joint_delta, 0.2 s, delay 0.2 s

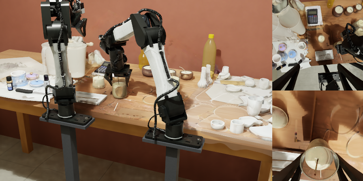R joints 53 121 96 -54 12 42, 296 118 67, 27 2 -96, 18 -98 3, 72. L joints 31 74 92 -84 17 32, 244 309 300, 49 -5 -87, -8 -100 1, 94. Camera -957 -442 602, 86 33 -38, 36 -93 0

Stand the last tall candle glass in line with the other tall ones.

R451400409491519582484
